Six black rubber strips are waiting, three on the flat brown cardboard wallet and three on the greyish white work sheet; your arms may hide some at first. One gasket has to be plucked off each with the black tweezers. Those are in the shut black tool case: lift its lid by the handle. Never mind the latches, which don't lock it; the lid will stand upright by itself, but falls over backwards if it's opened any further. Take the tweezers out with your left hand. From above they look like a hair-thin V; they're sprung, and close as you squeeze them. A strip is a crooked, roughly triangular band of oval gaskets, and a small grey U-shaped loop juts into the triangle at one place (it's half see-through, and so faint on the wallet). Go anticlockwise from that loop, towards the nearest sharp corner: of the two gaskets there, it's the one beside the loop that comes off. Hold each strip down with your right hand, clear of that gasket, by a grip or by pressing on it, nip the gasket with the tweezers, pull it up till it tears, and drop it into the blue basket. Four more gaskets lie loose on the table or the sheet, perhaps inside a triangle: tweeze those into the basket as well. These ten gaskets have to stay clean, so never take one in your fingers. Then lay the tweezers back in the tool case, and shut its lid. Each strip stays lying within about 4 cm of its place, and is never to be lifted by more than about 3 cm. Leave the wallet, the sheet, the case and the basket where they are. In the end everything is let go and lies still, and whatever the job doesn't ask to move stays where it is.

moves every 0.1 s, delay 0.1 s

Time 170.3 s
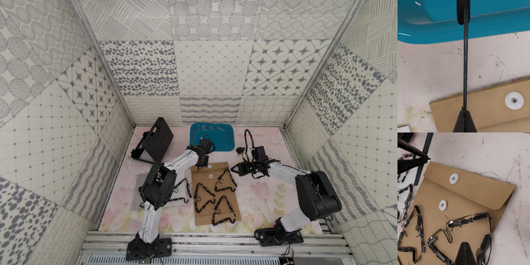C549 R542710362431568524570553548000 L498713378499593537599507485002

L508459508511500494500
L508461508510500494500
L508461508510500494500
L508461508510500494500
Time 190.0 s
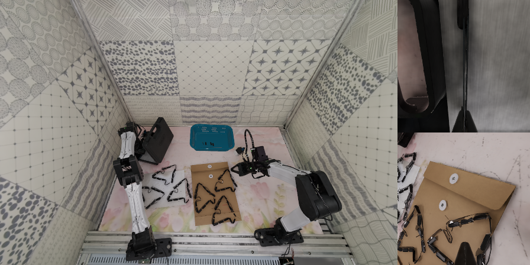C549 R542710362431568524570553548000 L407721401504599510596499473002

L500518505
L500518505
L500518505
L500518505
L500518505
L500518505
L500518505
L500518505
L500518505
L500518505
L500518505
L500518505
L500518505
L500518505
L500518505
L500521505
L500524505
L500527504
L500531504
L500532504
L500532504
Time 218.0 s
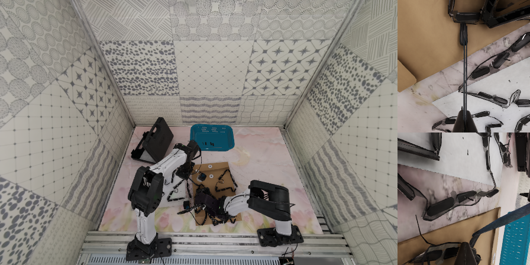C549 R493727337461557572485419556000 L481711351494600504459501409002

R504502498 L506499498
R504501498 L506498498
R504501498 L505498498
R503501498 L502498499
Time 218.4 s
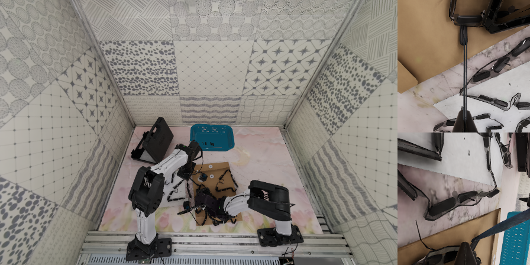C549 R493727337462557572484419556000 L482711351494600504458501409002

R503501499
R503501499 L499498500
R503501499 L499498501
R502501499 L499498501
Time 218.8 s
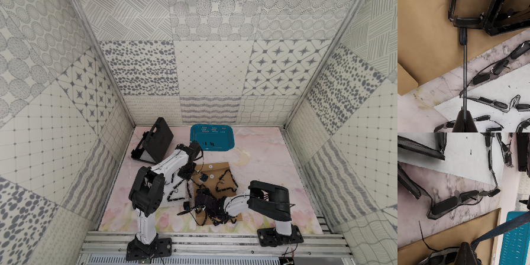C549 R493727337462557573484419556000 L483711350495600504458501409002

R502501500 L499498501
R502501500
hold
hold
hold
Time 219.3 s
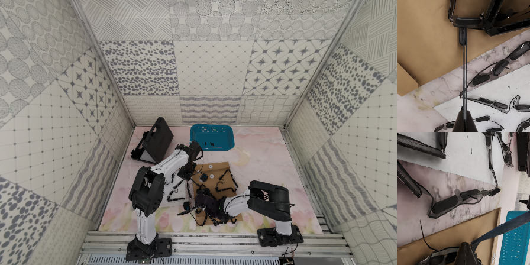C549 R493727337462557573484418556000 L483711350495600504458501409002

hold
R501501500 L501498500500501500500
R502502499 L502498499499501499500
R502503499499500499500 L502498499
R502504499 L503499499499501498500
R502505499 L504499498
R502506499499500498500 L504499498498501497500
R502507499 L504499498498500497500
R502508499498500497500 L504499498498500497500
R502507499 L504499498498501497500
R502507499 L504499498498501497500
R502507499 L504499498
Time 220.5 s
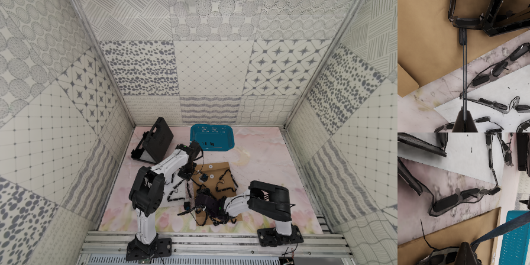C549 R494727337462557573484418556000 L483711350496600503458501409002

R501507499 L503499498
R501506499 L502498498
R501506499 L501499498
R501506499 L501499498
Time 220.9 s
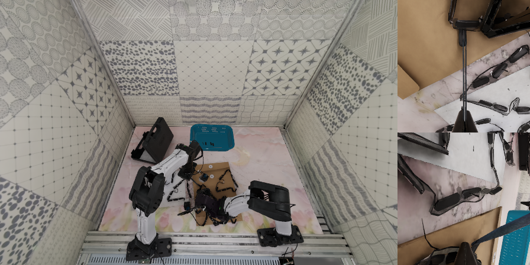C549 R494728337463558573483419556000 L484711350498600502458501409002

R501506499
R501505499
R501505499
R501505499
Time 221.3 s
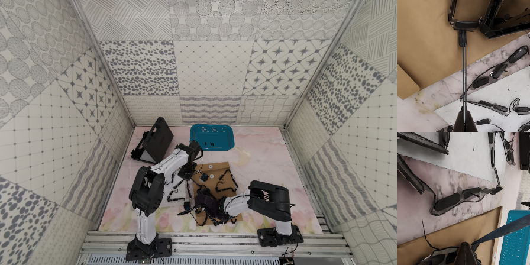C549 R494728337463558573483419556000 L484711350498600502458501409002

R501505499
R501505499
R501505499
R500504499
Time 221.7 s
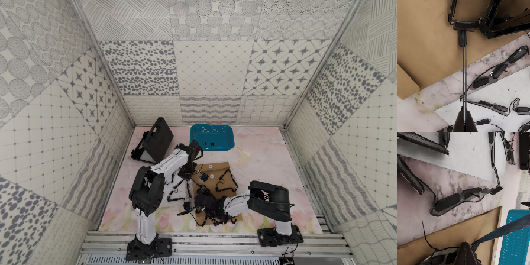C549 R494728337464558573483419556000 L484711350498600502458501409002

R500505498
R500504498
R500504498 L501497499501499500500
R500504498 L502495499
R500504498 L502494499502499499500
R500504498 L502492499
R500504498 L503490499503499499500
R500504498 L504488499504498499500
R500504498 L505486499504498498500
R500504498 L505484499505498498500
R500504498 L504486500504498498500
R500504498 L503488500504498499500
R500504498 L503490501504499499500
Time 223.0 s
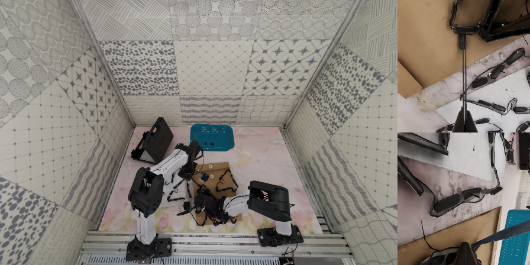C549 R494728337464558573483419556000 L485710349499600502458502409002

R501504498 L503490501504499499500
R500504497 L503490501504499499500
R500504497 L503490501504499499500
R501504498 L503491501504499499500
R501504498 L503492502503499499500
R501505498 L502494502503499498500
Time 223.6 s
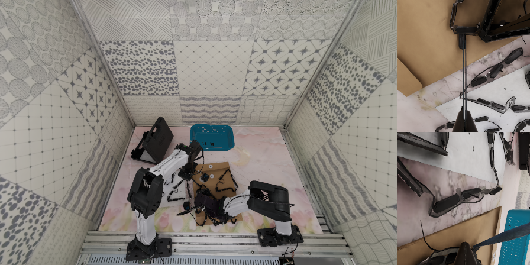C549 R494727337464557573484419556000 L485708349498600504459503409002

R501505497 L503496503
R502505498 L502498503
R501504498 L500503504
R501504498 L496511505499499504500
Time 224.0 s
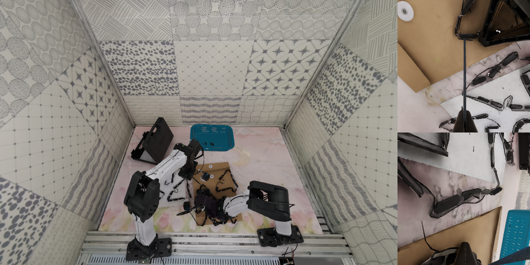C549 R494728337464557573483419556000 L487704348504600507459508409002

R501504497 L495513505499499504500
R501504498 L495513505499499504500
R501504498 L495511504499499504500
R501504498 L495507503500500504500
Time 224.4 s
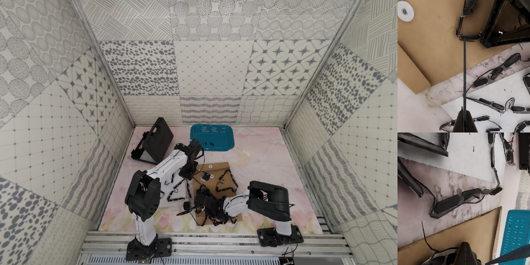C549 R494728337464557573483419556000 L487706349503600506459506409002

R501504497 L496503502
R501504498 L497500501
R501504498
R501504498
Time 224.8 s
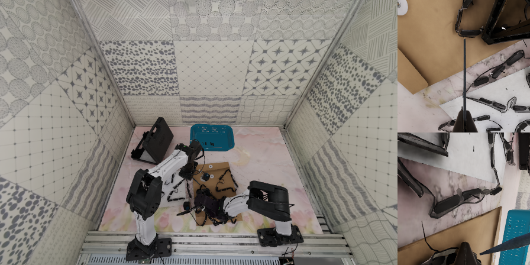C549 R494728337464557573483419556000 L486707349500600506459506409002

R501504498
R501504498
R498488499500499503500 L501489500503500498500
R494473500502499507500 L501478501506500496500
R492455502503499512500 L503466503509500493500
R490438504505500517500 L505455505513499489500
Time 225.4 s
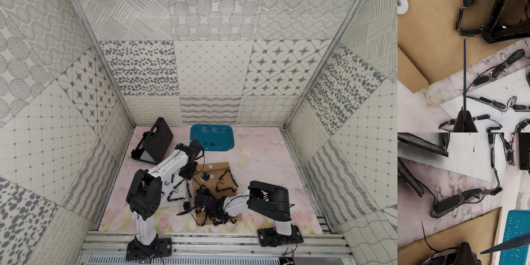C549 R494728336463559572482420557000 L486705350501600508459508409002

R491432510506504521500 L518452516516499481500
R490430516506508525500 L530456526517499474500
R495437519503510525500 L541464539518500470500
R499443521501511525500 L548468547519501468500
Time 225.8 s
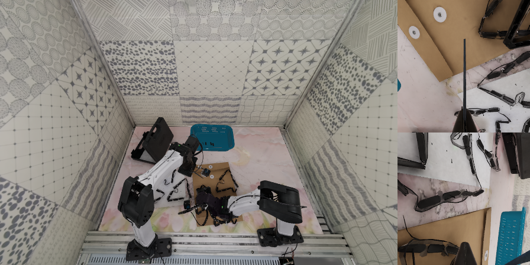C549 R493719336458557571491420559000 L490695354517596521463526411002

R504446520496511527500 L550468554524502469500
R507449518492510528500 L551468560528503471500
R512455513486508528500 L546476563532501478500
R515461509482506528500 L541486563534499484500
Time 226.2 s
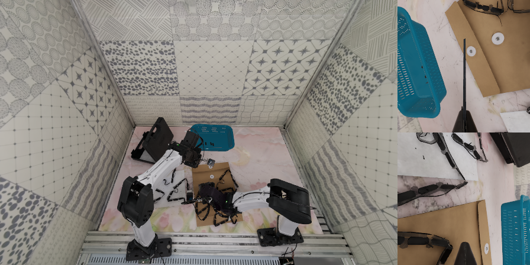C549 R497714340456559567507428569000 L502688369540581543471555422002

R519467502478504527500 L534494558535495491500
R520472496476503526500 L528493555537492496500
R520475489474502525500 L521489550538487499500
R519476485473502524500 L514486547538484500500
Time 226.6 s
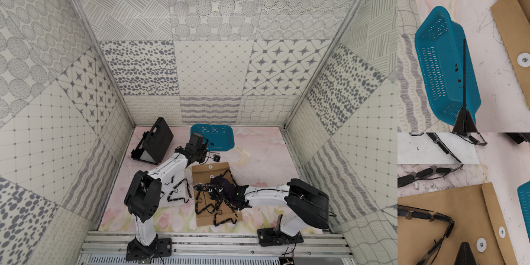C549 R508713338449569551522453585000 L511692382539565565476575439002

R519476482473503523500 L506485542537480501500
R519476480473504523500 L502485537536478501500
R520476479474506522500 L497484529534475501500
R520476478474507522500 L494483523533474500500
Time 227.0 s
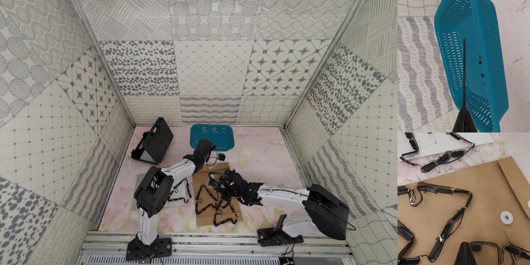C549 R518714331441576529533489594000 L514696392523545586480589459002

R519476479475508521500 L490483515531472497500
R519475480476510521500 L487483510530471495500
R518476482477512520500 L485486504529470491500
R518476484478513520500 L484488500528470489500
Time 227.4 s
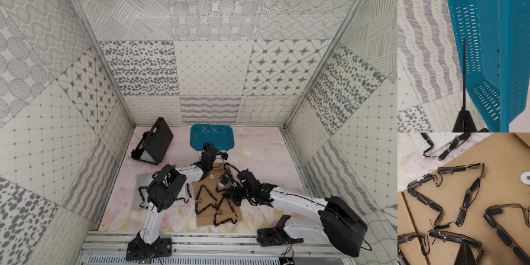C549 R528713323433573512544525586000 L514698395501523597486596478002

R516477489481515518500 L484491497526472485500
R515479494484515516500 L486491495525474483500
R509484499488513512500 L489488497522480482500
R506489503492511508500 L492486498519485483500
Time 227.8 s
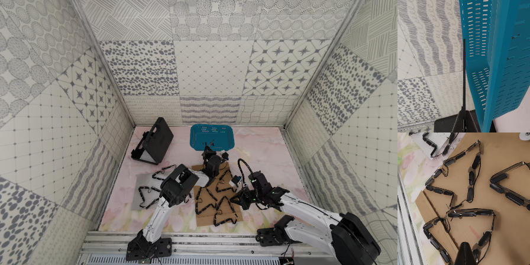C549 R536711318427568505553552567000 L512704395479506598496600493002

R500489507499507506500 L494483498515490486500
R498487510505504506500 L496483498511493490500
R496484513509502505500 L498484498508496492500
R495484515511502505500 L500487498507498494500
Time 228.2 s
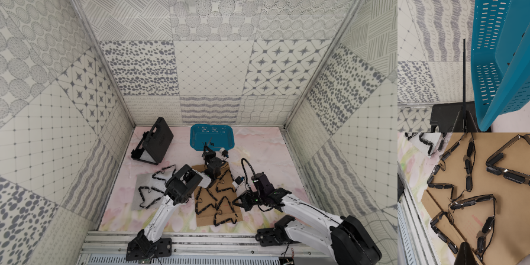C549 R537713316426568502556560558000 L510702395471500596504600501002

R495483516512501505500 L501490498505499495500
R495483516513501505500 L501491498505499496500
R495484515512501504500 L501493498504500496500
R495487513510500503500 L501495499503500497500
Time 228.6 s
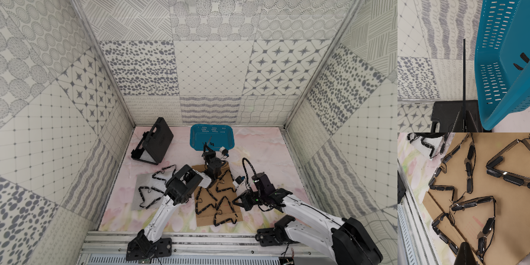C549 R537710317425565505555558560000 L510700395470497595507600505002

R497493510507500502500
R498496508505500501500
R499497506503501500500
R500499503
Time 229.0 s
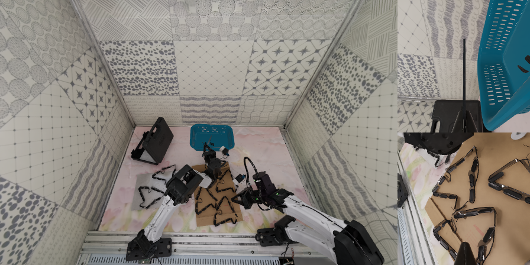C549 R536709319423563508553556563000 L510699395470496595508599507002

hold
hold
hold
hold
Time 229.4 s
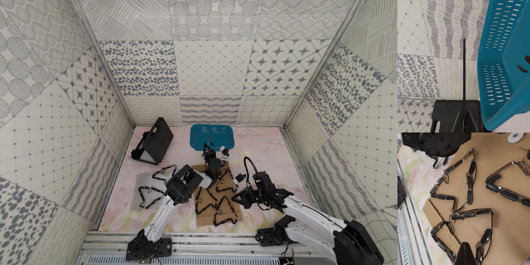C549 R536709320424564509554556563000 L510699395470496595508599507002

L500501500500500501514
L500501500500500501506
hold
hold
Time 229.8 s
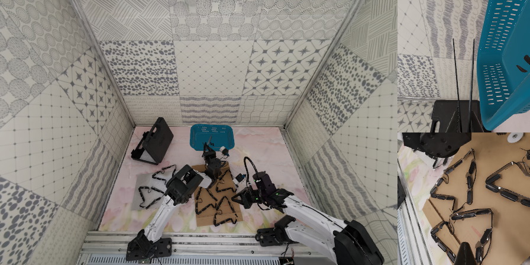C549 R536709320424564510554555563000 L510700395470496595508600506006

hold
hold
hold
hold
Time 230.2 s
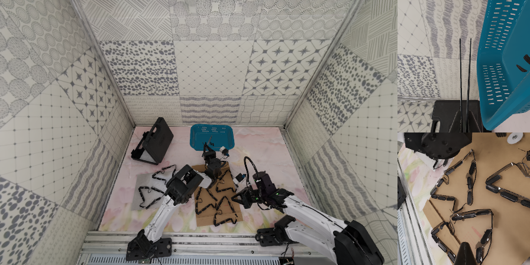C549 R536709320424564510554556563000 L510700395470496595507600506006

hold
hold
hold
L500500500500500500495
L500500500500500500495
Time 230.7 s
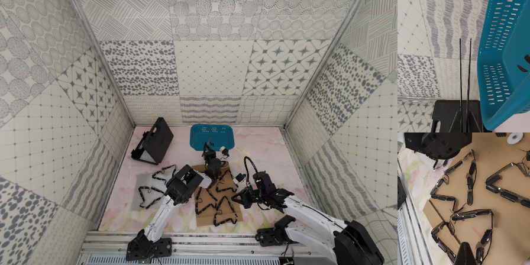C549 R536709320424564510554556563000 L510700395470496595507600507002

hold
hold
hold
L500500500500500500505
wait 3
L500500500499500500514
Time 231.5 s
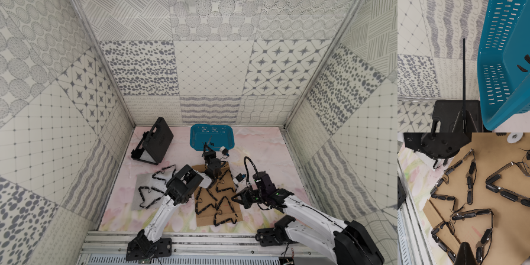C549 R536709320424564510555556563000 L510700395470496595507600507002

L500500500500500500508
hold
hold
hold
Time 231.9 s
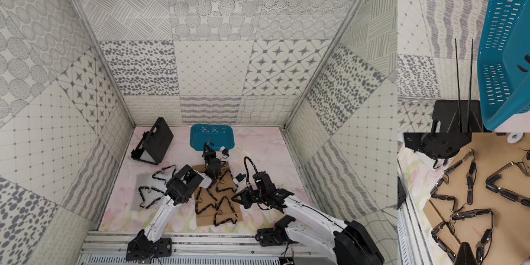C549 R536709320424564510555556563000 L510700395470496595507600507009

hold
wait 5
L500500500500500500495
L500500500500500500495
hold
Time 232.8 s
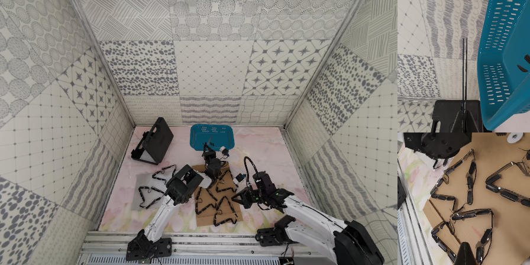C549 R536709320424564510555556563000 L510700395470496595507600507002

hold
hold
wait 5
L500500500500500500507
L500500500500500500507
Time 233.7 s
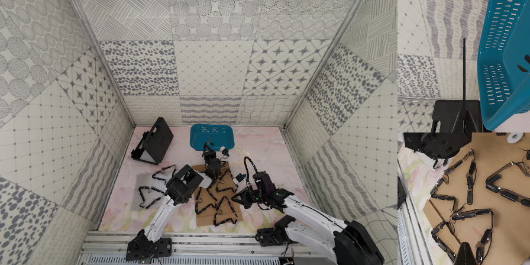C549 R536709320424564510555556563000 L510700395470496595507600507003

L500500500500500500505
hold
hold
hold
